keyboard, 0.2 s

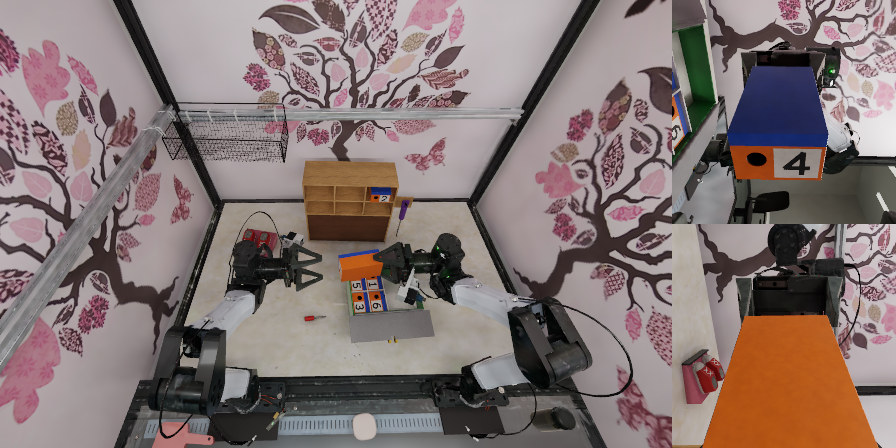R 116 637 386, -100 0 -3, 0 -100 1, 64. L -43 633 371, 100 1 4, 1 -100 1, 93. Camera 890, 1 77 64, 100 -1 0

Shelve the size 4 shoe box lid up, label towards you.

R> x4
